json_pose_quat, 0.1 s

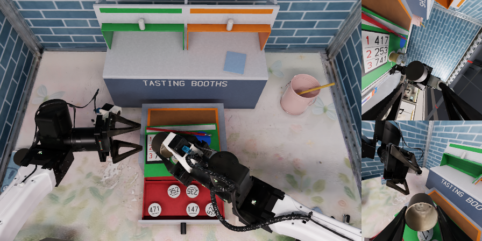R 248 33 244, 61 76 -24, 79 -59 15, 55. L 268 110 251, 9 -99 -9, 34 -5 94, 71. Camera 2 -4 867, 45 1 -89, 1 -100 -1
{"right": {"position": [0.248, 0.033, 0.244], "rotation": [0.221, -0.681, -0.395, -0.575], "gripper": 0.055}, "left": {"position": [0.268, 0.110, 0.251], "rotation": [0.670, 0.721, 0.157, -0.083], "gripper": 0.071}}

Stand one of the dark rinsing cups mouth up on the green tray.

{"right": {"position": [0.256, 0.009, 0.234], "rotation": [0.185, -0.767, -0.381, -0.482], "gripper": 0.050}, "left": {"position": [0.267, 0.112, 0.249], "rotation": [0.669, 0.720, 0.157, -0.092], "gripper": 0.072}}
